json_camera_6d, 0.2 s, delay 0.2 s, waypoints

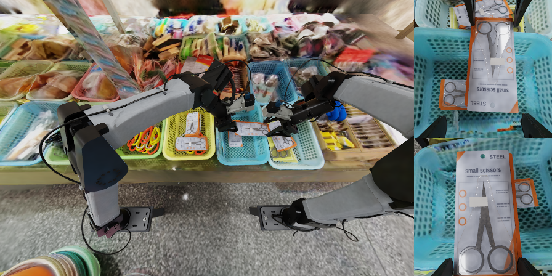R 250 -42 505, -59 34 73, 7 -88 47, 63. L 108 -65 492, 66 33 68, 2 89 -45, 76. Camera 575, -1 -46 -89
{"right": {"position": [0.250, -0.042, 0.505], "rotation": [-0.805, -0.325, -0.497, 0.068, -0.882, 0.466], "gripper": 0.063}, "left": {"position": [0.108, -0.065, 0.492], "rotation": [0.750, -0.308, -0.585, 0.016, 0.894, -0.449], "gripper": 0.076}}

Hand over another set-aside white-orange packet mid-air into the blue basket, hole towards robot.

{"right": {"position": [0.253, -0.047, 0.508], "rotation": [-0.813, -0.313, -0.491, 0.063, -0.886, 0.460], "gripper": 0.057}, "left": {"position": [0.120, -0.053, 0.499], "rotation": [0.752, -0.308, -0.582, -0.007, 0.880, -0.474], "gripper": 0.076}}
